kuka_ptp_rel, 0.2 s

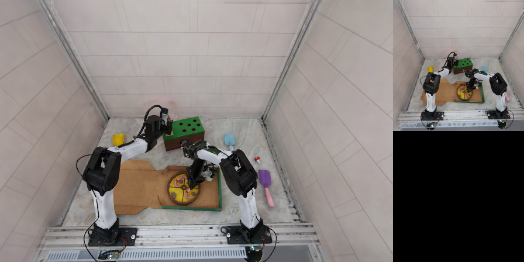R joints 37 118 84 -70 -30 104, 210 -44 51, -46 26 -85, 86 38 -35, 11. L joints -21 115 79 18 -1 2, 556 83 181, 89 -34 -31, 37 93 4, 29. Camera -122 -58 893, 64 -2 -77, -2 -100 1

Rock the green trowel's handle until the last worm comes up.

R: GRIP(9.4)
L: GRIP(30.0)
